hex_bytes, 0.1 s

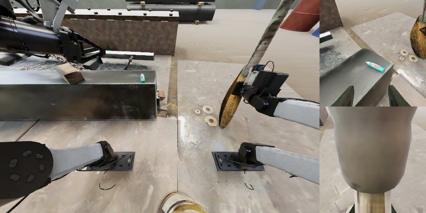R 449 334 395, 36 38 85, 93 -7 -36, 26. L -202 122 325, 65 42 64, 71 -2 -71, 49. Camera 602, 0 80 60, 100 0 0

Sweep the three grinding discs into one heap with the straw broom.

83889D85A7F67F67FCFFF8008008008008008007A2
